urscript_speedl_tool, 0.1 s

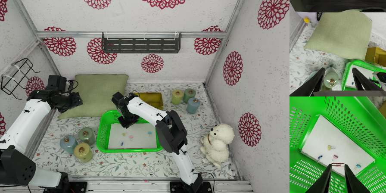R -89 759 454, -7 99 9, 79 0 61, 31. L -370 628 505, 2 84 55, 91 -24 33, 70. Camera 861, 0 75 67, 100 -1 0

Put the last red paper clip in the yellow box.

speedl(in_tool([-0.005, -0.002, 0.012, 0.00, -0.03, 0.00]), a=5) # right
rq_move(255) # right
speedl(in_tool([0.000, 0.000, 0.000, 0.00, 0.00, 0.00]), a=5) # left
rq_move(63) # left
